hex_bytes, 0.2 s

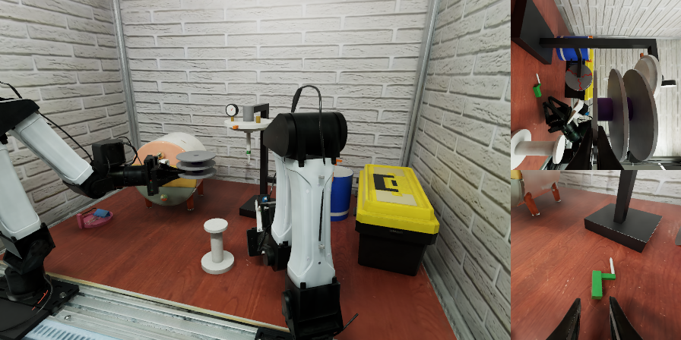R 15 424 671, -19 40 90, 98 0 21, 28. L -212 261 735, 98 1 20, 0 -100 1, 4. Camera 462, 0 32 95, 100 0 0

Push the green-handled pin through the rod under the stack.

7E780A80E8087F6800B09800800800800800800FFF
